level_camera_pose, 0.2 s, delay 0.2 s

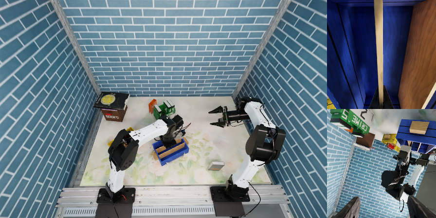R 279 641 475, -93 35 11, 2 34 -94, 63. L 32 804 387, 4 100 2, 43 0 -90, 4. Camera 895, 1 76 65, 100 -1 0
R570660369407535511502534406063 L508701347504600502543500410004

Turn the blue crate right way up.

R570660369407535511502534406064 L505701344499600499543500410000
